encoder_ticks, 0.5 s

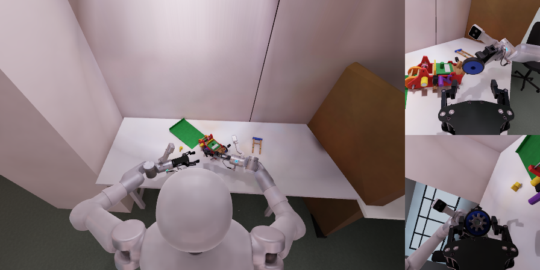R joints 39 34 -45 -73 103 44 29, 520 -24 160, 28 96 1, 37 -10 -92, 53. L joints -53 55 76 -91 -77 -6 -31, 490 50 152, 39 -92 -6, -89 -40 21, 65. Camera -122 -31 1109, 63 4 -78, 4 -100 -1
2497,2436,1532,1214,3220,2544,2377,53,1444,2669,2918,1007,1171,1976,1691,65

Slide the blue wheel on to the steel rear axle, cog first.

2474,2414,1527,1227,3220,2526,2411,42,1444,2669,2918,1007,1171,1976,1691,67
